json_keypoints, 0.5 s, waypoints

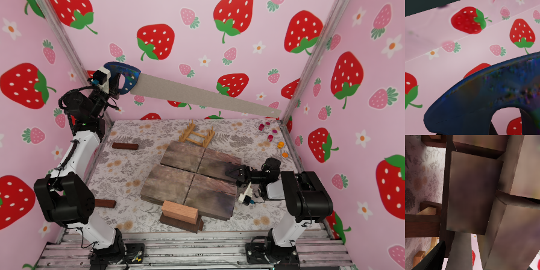R 260 -137 162, 3 100 2, -17 -1 99, 68. L 500 293 520, 81 -41 42, -17 -85 -50, 27. Camera -122 -29 871, 66 0 -75, 0 -100 0
{"right": {"points": [257.0, -256.7, 160.1, 267.5, -136.2, 118.9, 253.0, -137.3, 205.3]}, "left": {"points": [402.1, 341.4, 469.5, 495.7, 272.6, 507.8, 503.7, 312.7, 531.3]}}

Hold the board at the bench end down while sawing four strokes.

{"right": {"points": [249.2, -264.0, 145.7, 264.0, -144.8, 105.7, 264.4, -145.0, 186.1]}, "left": {"points": [402.3, 341.7, 469.4, 498.0, 284.2, 514.5, 501.5, 301.2, 524.4]}}
